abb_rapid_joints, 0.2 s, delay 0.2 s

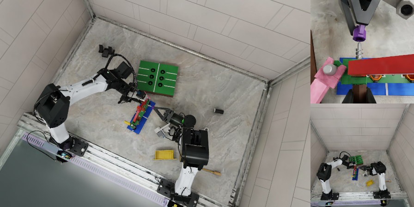R joints 16 128 40 85 -68 -109, 333 -49 87, 11 99 -3, 27 -6 -96, 31. L joints -21 112 76 -36 43 65, 338 47 89, -5 -71 -71, -100 7 0, 15. Camera 128 -128 1012, 24 10 -97, 40 -92 0
T_ROB_R: MoveAbsJ [15.7,128.1,40.2,85.5,-67.9,-108.9], vmax, fine, tool0;
T_ROB_R: g_MoveTo 31.2;
T_ROB_L: MoveAbsJ [-20.9,112.2,75.9,-35.9,42.6,65.0], vmax, fine, tool0;
T_ROB_L: g_MoveTo 15.2;

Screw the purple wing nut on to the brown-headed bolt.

T_ROB_R: MoveAbsJ [17.0,129.8,42.3,86.3,-68.4,-108.7], vmax, fine, tool0;
T_ROB_R: g_MoveTo 0.0;
T_ROB_L: g_MoveTo 0.0;
